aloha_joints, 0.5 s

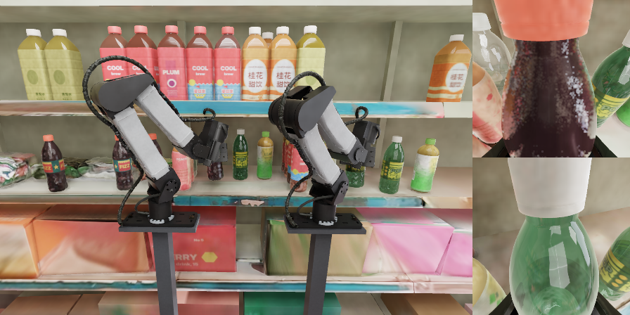R joints -55 50 8 24 -31 -11, 233 -409 143, 89 -37 -26, -37 -93 3, 63. L joints -50 64 13 28 -51 -22, 274 105 140, 97 5 -25, 7 -100 6, 62. Camera -654 8 391, 96 1 -28, 1 -100 0
[-0.875, 1.117, 0.234, 0.481, -0.889, -0.383, 0.66, -0.955, 0.869, 0.142, 0.416, -0.539, -0.197, 0.67]

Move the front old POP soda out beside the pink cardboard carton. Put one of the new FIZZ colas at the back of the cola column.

[-0.516, 1.702, 0.395, 1.285, -0.531, -0.096, 0.22, -1.045, 1.522, 0.144, 1.299, -0.771, -0.171, 0.23]
